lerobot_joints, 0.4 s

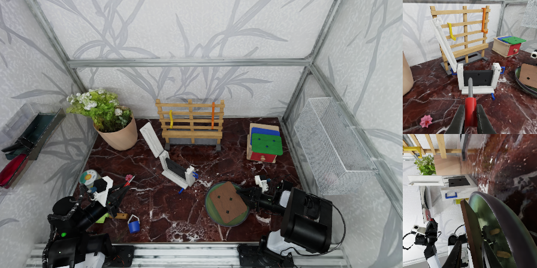R joints -23 86 22 -26 -76 2, 221 -225 83, 41 88 -24, -12 -21 -97, 22. L joints 10 8 23 -31 43 11, 185 217 230, 80 -56 -21, -58 -82 0, 12. Camera -111 -71 898, 63 1 -78, 0 -100 -1
{"right_j1.pos": -23.3, "right_j2.pos": 86.3, "right_j3.pos": 22.3, "right_j4.pos": -26.0, "right_j5.pos": -76.3, "right_j6.pos": 1.7, "right_grip.pos": 23, "left_j1.pos": 9.5, "left_j2.pos": 8.4, "left_j3.pos": 22.9, "left_j4.pos": -31.3, "left_j5.pos": 42.9, "left_j6.pos": 11.0, "left_grip.pos": 13}

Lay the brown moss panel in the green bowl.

{"right_j1.pos": -24.4, "right_j2.pos": 82.3, "right_j3.pos": 21.0, "right_j4.pos": -16.1, "right_j5.pos": -75.6, "right_j6.pos": 14.1, "right_grip.pos": 41, "left_j1.pos": 9.5, "left_j2.pos": 8.4, "left_j3.pos": 22.9, "left_j4.pos": -31.3, "left_j5.pos": 42.9, "left_j6.pos": 11.0, "left_grip.pos": 0}
